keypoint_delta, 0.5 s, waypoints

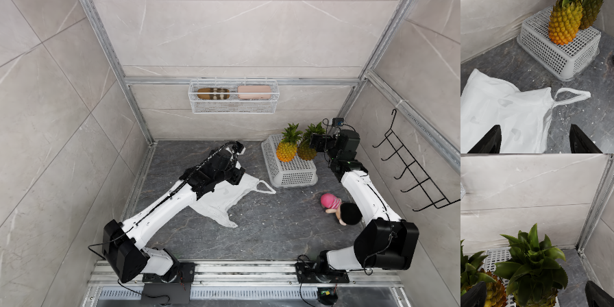R 415 577 593, 8 29 95, 100 1 -8, 92. L 33 611 447, 50 58 64, 78 1 -62, 62. Camera 897, 0 76 65, 100 -1 0

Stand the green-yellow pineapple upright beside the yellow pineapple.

R494471424496507499505506497 L500500500503500497496500502
